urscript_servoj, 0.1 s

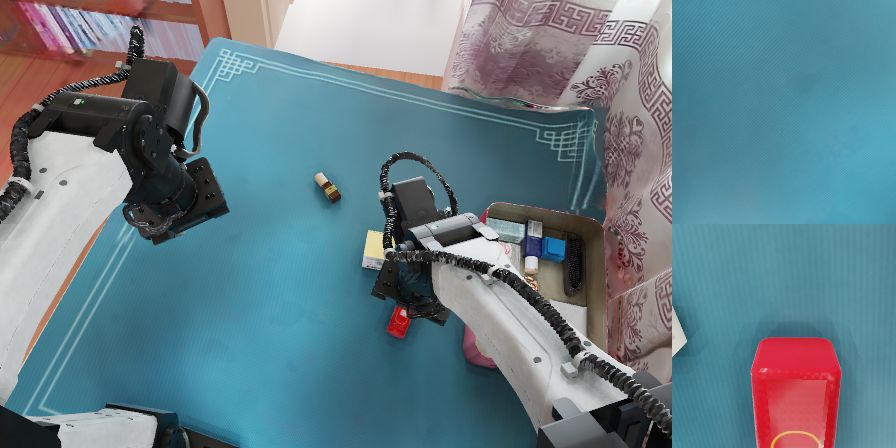R joints 34 110 75 -51 2 41, 303 -31 40, 8 1 -100, -11 -99 -2, 60. L joints 9 86 73 -69 0 -35, 285 273 154, 14 2 -99, 68 -73 8, 50. Camera 94 18 699, 40 13 -91, 30 -95 0
servoj([0.5925, 1.9226, 1.3050, -0.8858, 0.0310, 0.7094]) # right
rq_move(93) # right
servoj([0.1496, 1.5010, 1.2816, -1.2102, 0.0007, -0.6050]) # left
rq_move(119) # left

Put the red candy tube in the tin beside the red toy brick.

servoj([0.5870, 1.9674, 1.3105, -0.8836, 0.0301, 0.7039]) # right
rq_move(120) # left
